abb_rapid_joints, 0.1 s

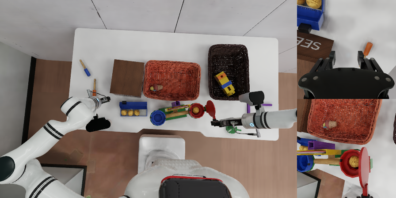R joints 85 44 -26 98 0 41 -35, 243 -181 204, -12 49 -86, 20 -84 -51, 16. L joints -31 -58 -50 -98 -71 67 -57, 326 351 129, 17 4 -98, -25 97 -1, 42. Camera 275 115 955, 8 1 -100, 5 -100 -1
T_ROB_R: MoveAbsJ [84.8,43.5,-26.4,98.4,0.4,41.1,-34.6], vmax, fine, tool0;
T_ROB_R: g_MoveTo 16.0;
T_ROB_L: MoveAbsJ [-31.2,-57.8,-50.0,-98.5,-71.4,67.1,-56.6], vmax, fine, tool0;
T_ROB_L: g_MoveTo 41.9;

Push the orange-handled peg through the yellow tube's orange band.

T_ROB_R: g_MoveTo 0.0;
T_ROB_L: MoveAbsJ [-28.3,-57.7,-48.9,-95.6,-69.7,63.2,-50.9], vmax, fine, tool0;
T_ROB_L: g_MoveTo 42.1;
